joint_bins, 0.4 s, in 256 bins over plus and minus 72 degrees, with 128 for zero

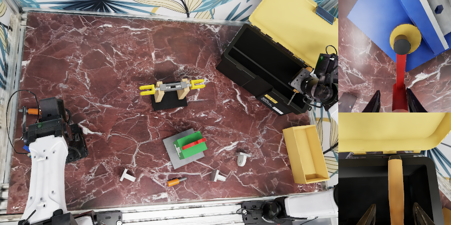R joints -8 101 81 -37 19 25, 437 -417 149, 45 -38 -81, -63 -78 2, 52. L joints 13 87 54 -57 9 -94, 241 333 56, 0 -15 -99, 96 28 -4, 37. Camera 153 197 857, 23 -18 -96, -4 -98 17

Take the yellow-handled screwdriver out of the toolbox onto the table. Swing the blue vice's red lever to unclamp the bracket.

129 129 128 128 128 129 140 128 127 128 128 128 128 98
